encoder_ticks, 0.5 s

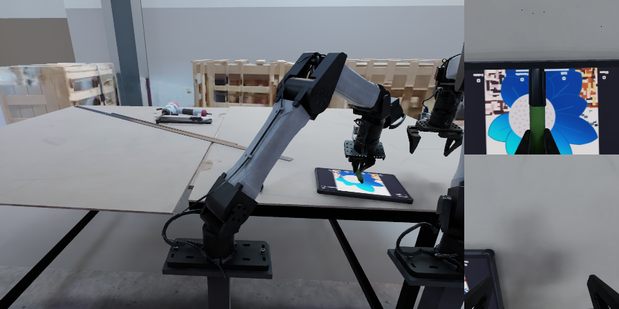R joints -24 120 105 -68 -2 -14, 398 -403 100, 13 -1 -99, -18 -98 -1, 95. L joints -54 133 111 -50 -15 -41, 345 -169 54, 39 -9 -92, -19 -98 2, 14. Camera -426 180 391, 93 5 -36, 6 -100 0
1773,3412,3240,1276,2024,1885,95,1436,3562,3315,1478,1879,1581,14

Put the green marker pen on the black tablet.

1773,3412,3240,1276,2024,1885,95,1408,3604,3362,1459,1848,1552,0
